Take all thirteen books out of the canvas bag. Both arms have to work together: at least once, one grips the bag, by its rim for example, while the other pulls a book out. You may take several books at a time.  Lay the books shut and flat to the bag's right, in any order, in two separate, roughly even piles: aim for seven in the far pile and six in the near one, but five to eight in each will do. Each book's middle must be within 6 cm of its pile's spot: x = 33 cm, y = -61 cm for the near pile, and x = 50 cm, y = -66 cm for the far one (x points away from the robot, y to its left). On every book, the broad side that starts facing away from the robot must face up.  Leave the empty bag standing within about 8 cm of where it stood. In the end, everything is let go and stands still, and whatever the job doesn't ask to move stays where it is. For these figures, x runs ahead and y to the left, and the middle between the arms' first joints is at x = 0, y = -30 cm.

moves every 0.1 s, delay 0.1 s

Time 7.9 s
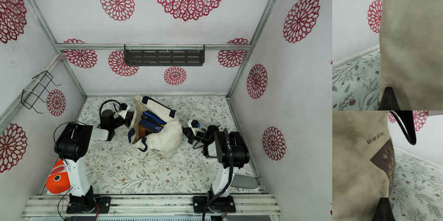C550 R523694372413508549549502587000 L455695403571516568569499428000

R494499495500496501500 L511499492500505499500
R494499495501496500500 L511499492500505500500
R494499495501496500500 L511499492501505500500
R494499495501496500500 L510499492501505500500
R494499495501496500500 L510499492500505500500
R494499495501496500500 L510499492500505500500
R494499495501496500500 L510499492500505500500
R494499495501496500500 L510499492500505500500
R494499495501496500500 L511499492500505500500
R494499495501496500500 L511499492500505500500
R505503497496497499500 L498497500500505500500
R516507500492499497500 L485495508500505500500
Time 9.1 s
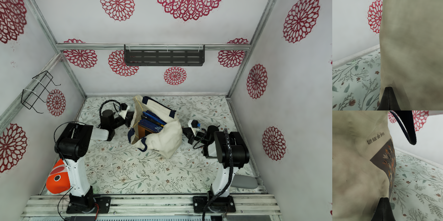C550 R523694372413508548549503587000 L455695403571516568569498428000

R520508500490499497500 L481494510499505500500
R524501501489502495514 L468490509499501502514
R526493503488506492507 L455486509499496503506
R525484504490507491507 L453482496498493505507
R523482504492508490500 L455473483498491505500
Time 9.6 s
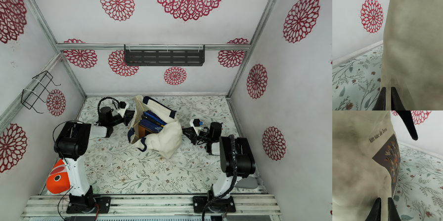C550 R526690369411517543544510589006 L453695403578519559561494421005

R523488505491509490500 L457464473500489506505
R522499507491510491500 L463474479500489505500
R522496508492510490506 L463483479498488506508
R523490508493511489506 L461491477495487506507
R523482508494511487500 L458490470493486507500
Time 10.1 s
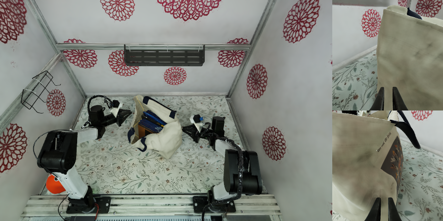C550 R527684366412526540545514588013 L448683392577521560562496422017

R522484508496511489500 L461488479496487506500
R523484507495511487507 L462487479497486507508
R523485506492511486507 L462493475494486507508
R524477506492511484500 L461494468492485507505
R522482505495510486500 L463495478495486507500
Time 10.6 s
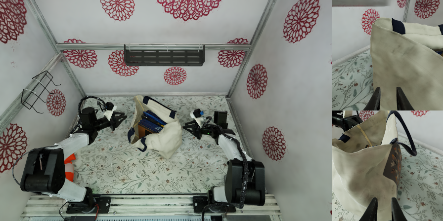C550 R528673366416536541548514586020 L443673379575525562565496424024

R520482503494511485507 L466496476494486507509
R519482502492512483507 L467502472492485508509
R518474505493512482500 L467501466491484508505
R512469505495512480500 L470497462492484509511
R507473504493513479500 L472499462492484509511
